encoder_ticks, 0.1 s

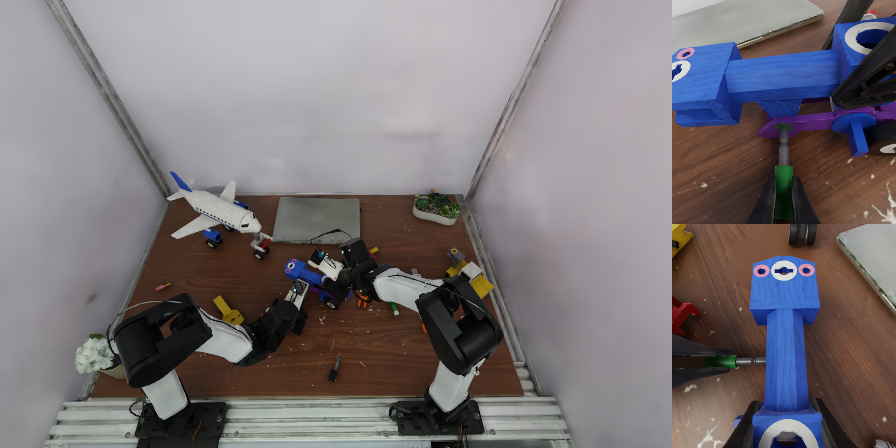R joints 31 100 54 -3 -22 -24, 334 -28 72, 32 63 -71, 90 -45 1, 36. L joints -53 102 28 38 -26 -9, 292 43 31, 80 -32 -51, -44 -89 -12, 13. Camera -120 -53 896, 63 -1 -78, -1 -100 1
2398,3185,2660,2012,1793,1779,36,1444,3210,2370,2480,1753,1945,13

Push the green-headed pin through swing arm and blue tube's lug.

2402,3186,2659,2012,1792,1780,21,1461,3239,2405,2482,1765,1957,10
